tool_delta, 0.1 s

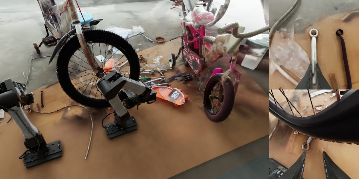R -48 933 757, -52 75 41, 75 17 64, 45. L -738 979 804, -17 85 51, 95 1 31, 12. Camera 989, 0 73 69, 100 0 0

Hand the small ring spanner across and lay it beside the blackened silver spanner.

R495482506507499506501 L506493511502502493488
